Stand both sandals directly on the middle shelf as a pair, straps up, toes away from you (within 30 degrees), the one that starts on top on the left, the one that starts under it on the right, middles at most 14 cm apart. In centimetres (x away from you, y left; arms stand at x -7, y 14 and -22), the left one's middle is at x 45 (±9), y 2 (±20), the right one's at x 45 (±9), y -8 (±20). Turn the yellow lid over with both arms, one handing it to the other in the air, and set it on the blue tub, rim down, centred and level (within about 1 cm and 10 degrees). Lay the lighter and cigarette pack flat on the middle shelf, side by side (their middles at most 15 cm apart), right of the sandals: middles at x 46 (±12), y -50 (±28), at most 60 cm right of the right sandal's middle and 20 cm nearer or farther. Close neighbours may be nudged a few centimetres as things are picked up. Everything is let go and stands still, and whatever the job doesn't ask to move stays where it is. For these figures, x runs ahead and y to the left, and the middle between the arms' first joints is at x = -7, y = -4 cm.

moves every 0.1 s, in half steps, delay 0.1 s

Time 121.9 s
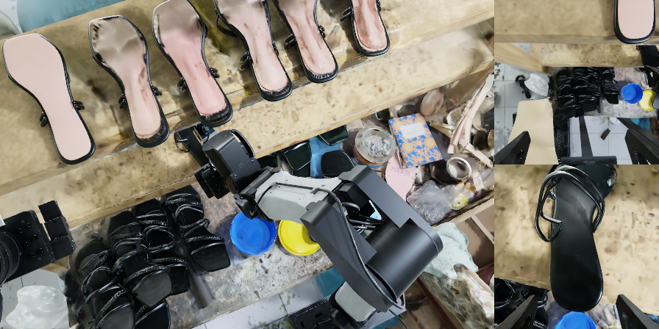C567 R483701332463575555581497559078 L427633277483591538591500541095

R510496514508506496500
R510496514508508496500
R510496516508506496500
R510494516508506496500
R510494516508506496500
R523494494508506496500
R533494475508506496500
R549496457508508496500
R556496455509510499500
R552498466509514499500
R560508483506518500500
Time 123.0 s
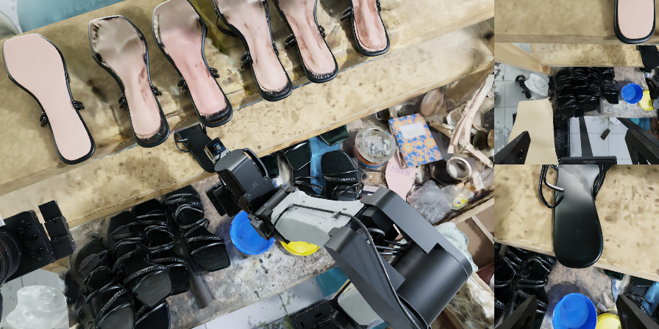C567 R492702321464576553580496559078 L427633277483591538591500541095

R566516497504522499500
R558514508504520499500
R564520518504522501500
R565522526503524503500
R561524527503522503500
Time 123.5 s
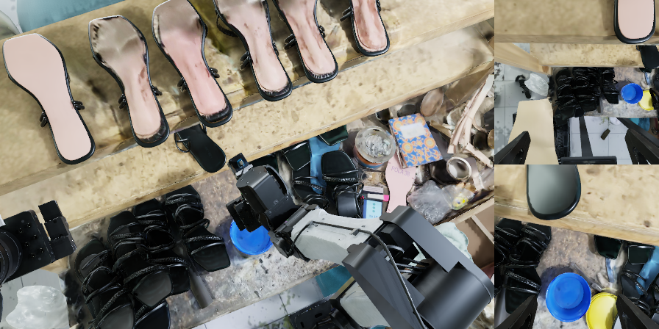C567 R504708317470579553585497552078 L427633277483591538591500541095

R559530527499520502500
R561536525499518502500
R559536525499516502500
R563538520500514500500
R563536520502514501500
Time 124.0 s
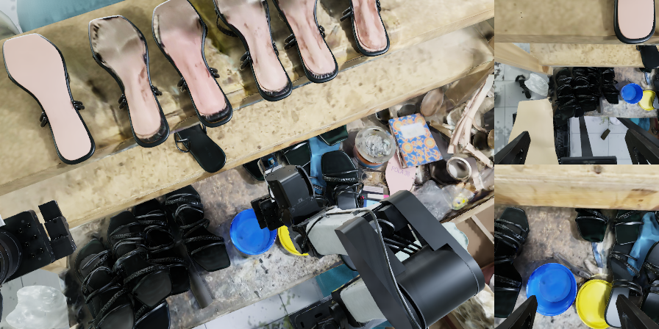C567 R516716317476583551591501541078 L427633277483591538591500541095

R561532519502514501500
R565532514503514499500
R567530512503516499500
R564530509503514497500
R566534504504516495500
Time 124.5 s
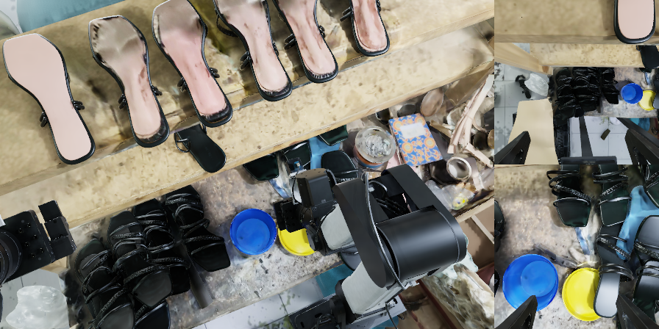C567 R530725316482586548595504530078 L427633277483591538591500541095

R567536500504518495500
R566534502504518495500
R560534504506518494500
R550532509508514494500
R543532509508512494500
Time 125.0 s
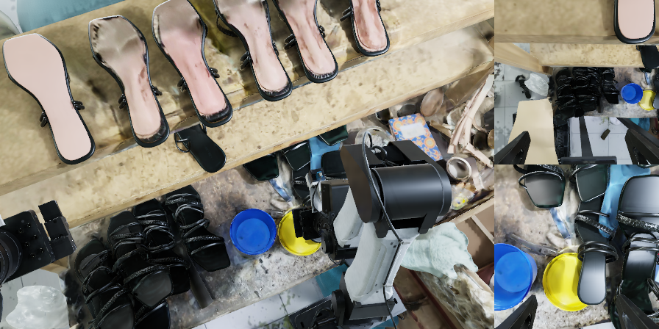C567 R540734312488588545598504519078 L427633277483591538591500541095

R540526512508512494500
R532514518511508493500
R525512520510506495500
R522514517510506495500
R521518513506506494500
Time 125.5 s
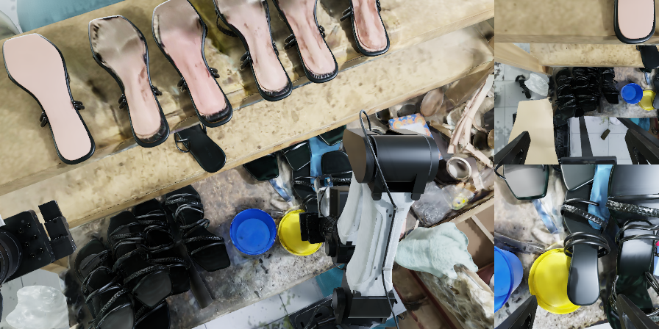C567 R544739312490588546599504514078 L427633277483591538591500541095

R520518510506506494500
R520514510506506494500
R522516509506506494500
R522516509504506493500
R520510508504506495500
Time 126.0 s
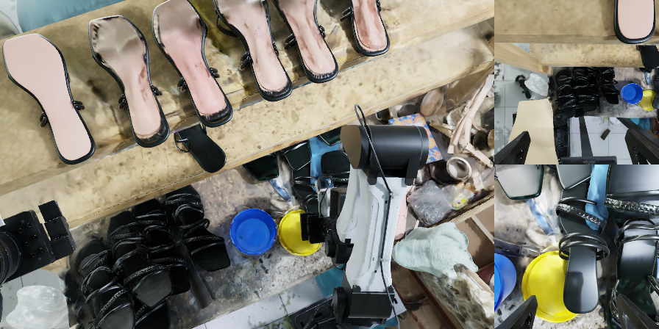C567 R545742312491588547599503513078 L427633277483591538591500541095

R518506510504506495500
R517504507504504495500
R515504505504504495500
R514504502502504494500
R515506500502504494500
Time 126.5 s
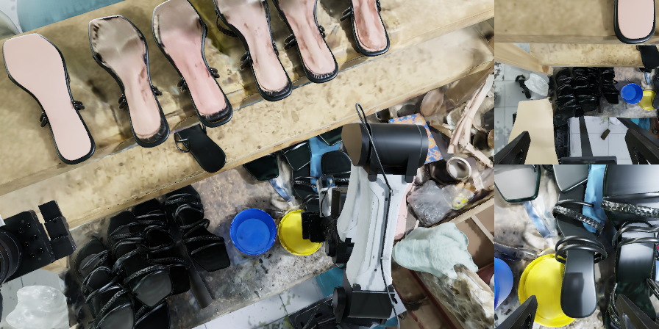C567 R546742313491587548599503512078 L427633277483591538591500541095

R515506500502504494500
R513506500500504494500
R513504500500504494500
R515504500500504494500
R516504501500506494500
R515504500500506494500
R515504500500504494500
R517504499500506494500
R515526498500504494500
R514548496502504494500
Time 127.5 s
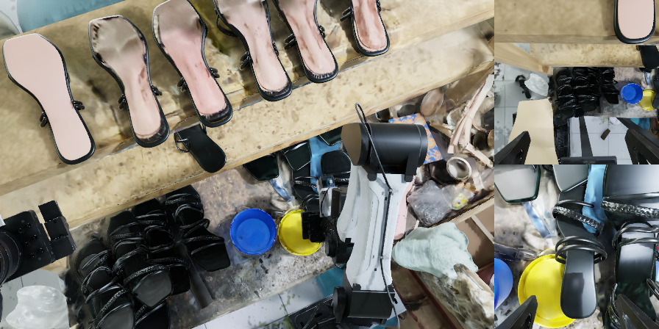C567 R546743313491587548599503512078 L427633277483591538591500541095

R510570495502502494500
R506576500504500495500
R507564517510500495500
R507558523514502494500
R508544515512502495500
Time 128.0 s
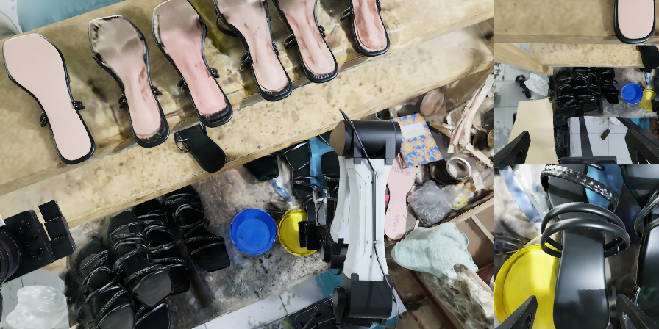C567 R546758311491589546599503512078 L427633277483591538591500541095

R508536509508502494500
R510520507506502494500
R510514507506502494500
R510510501504502495460
R509508497502502494460
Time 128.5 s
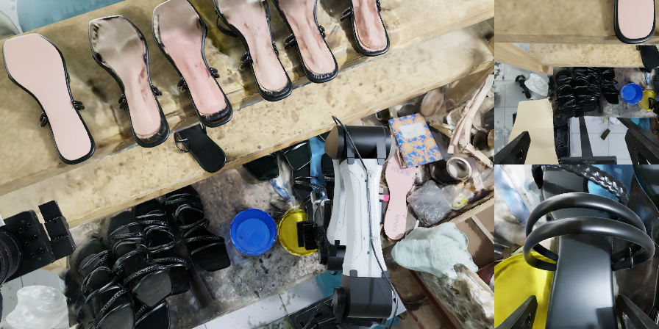C567 R545763312491587548599503513061 L427633277483591538591500541095

R509506497502504494460
R512506495500504494460
R514506496500504494460
R514506496502504494460
R512496495500504494490
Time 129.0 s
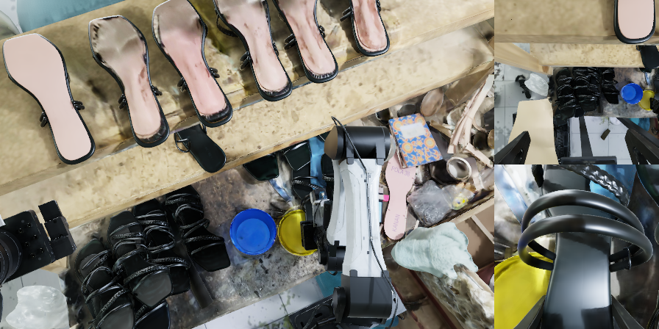C567 R545763312490587548599503514057 L427633277483591538591500541095

R512484495500504494490
R511466497500502494490
R511450499502502494490
R511434505504502493490
R510426507504502493490
R510430507504502493490
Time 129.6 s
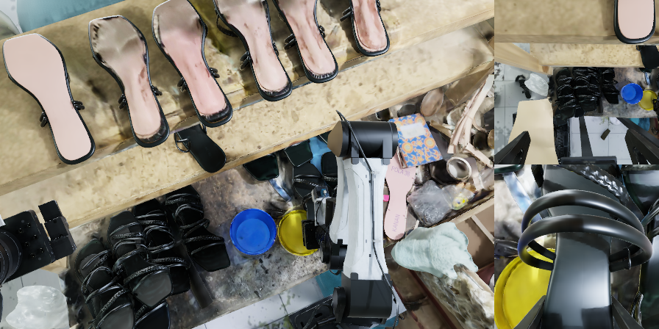C567 R545753311490588547599504514057 L427633277483591538591500541095

R512440508504504493490
R511468504502504494490
R511488497500504494490
R512500495498504493490
R513498500502504494490
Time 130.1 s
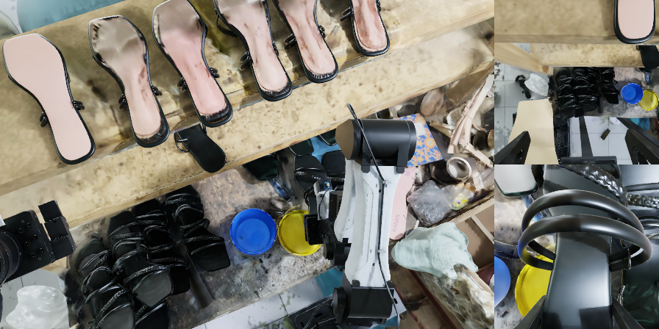C567 R545746312490588547599504514057 L427633277483591538591500541095

R513496506504504493490
R514494510506504494490
R514494510506504494490
R514494510506504494490
R514494510506504494490
R513494512506504494490
R513494512506504494490
R511494512506502494490
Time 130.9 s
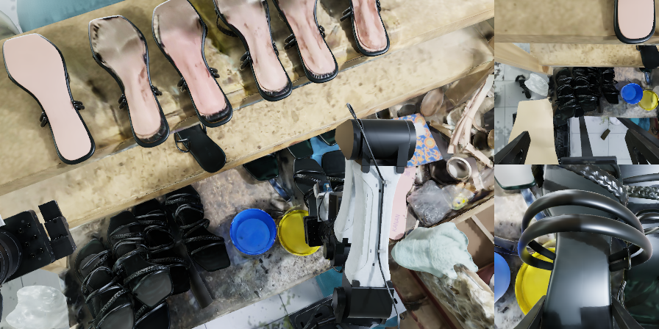C567 R545746311491588546599503514057 L427633277483591538591500541095

R511494512506502494490
R511494512506502494490
R528472511506500494490
R546450512506498494490
R566422502504498495490
R573412487497496497490
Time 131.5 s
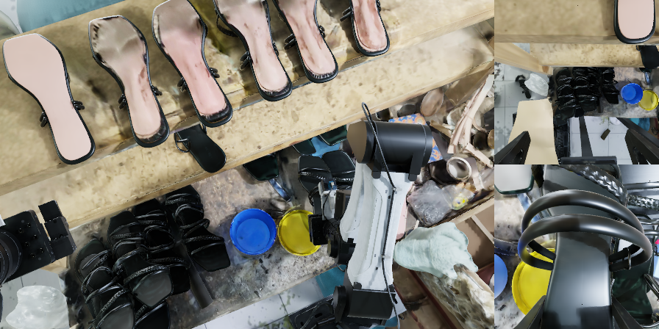C567 R551739313494587550599501511057 L427633277483591538591500541095

R555412458491492501490
R533422427483488507490
R504424413484488512490
R487418421489488515490
R453418435494488519490
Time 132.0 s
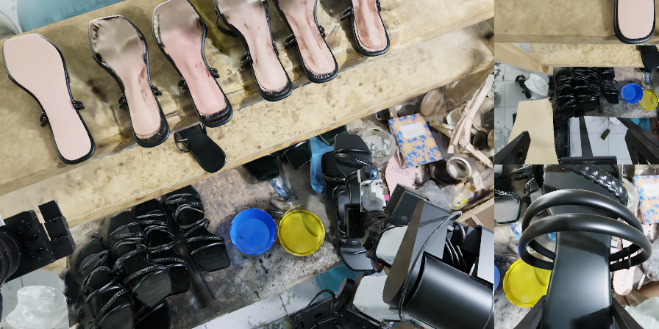C567 R565713311499580559599494509057 L427633277483591538591500541095

R431424447497488524490
R420434481500486521490
R418436514505484516490
R422450541506484514490
R439458554507490511490
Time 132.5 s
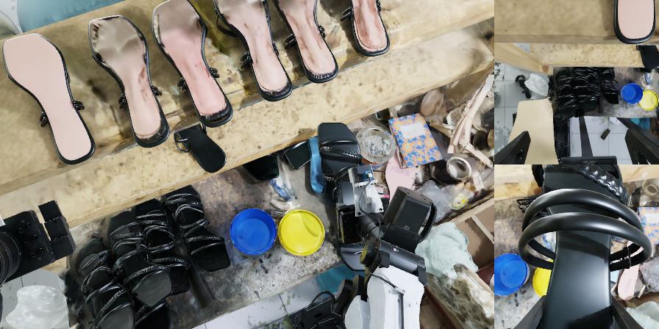C567 R550699310484575564597500524057 L427633277483591538591500541095

R453460569513496506490
R457456583518498503490
R456448595525500501490
R453442603531500501490
R473446588529504501490
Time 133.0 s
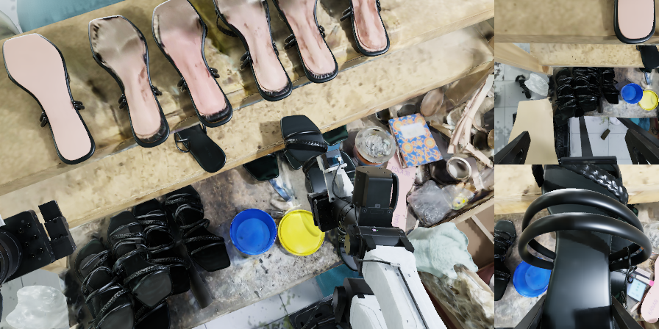C567 R537699317474577559594505535057 L427633277483591538591500541095

R468446589530504503490
R459450592529502503490
R441454597529498503490
R436458598528498504490
R436458599530502505490
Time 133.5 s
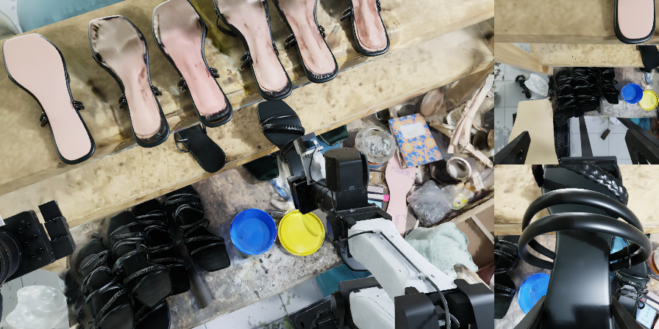C567 R526699326469573561591504541057 L427633277483591538591500541095

R436458599530502505490
R435462601528504504490
R435466601525506506490
R436470598524508505490
R441478597522508505490
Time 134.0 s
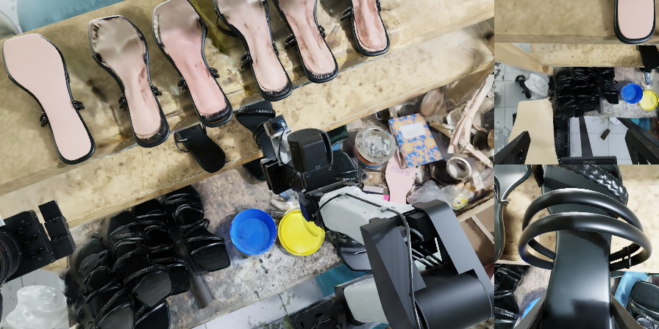C567 R512700338466570562589503546057 L427633277483591538591500541095

R443486597518508503490
R456486587516510503490
R470498570508510500490
R483510553503510499490
R493518542499508496490
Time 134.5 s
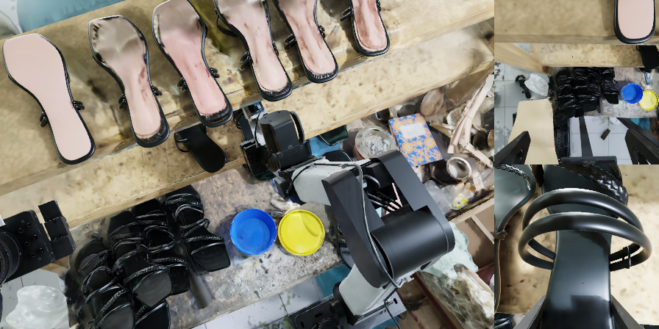C567 R503703348466570563589502546057 L427633277483591538591500541094

R499522531497508495490
R501514523499508496490
R501506523501506496490
R503506518501506496518
R503506516501506496518
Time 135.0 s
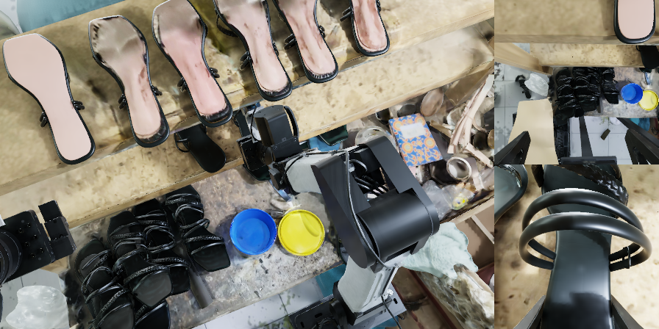C567 R503705350468572561589502545057 L427633277483591538591500541094

R503506516501506496516
R504506514501506496500
R504506514501506496500
R504506514501506496500
R508496500
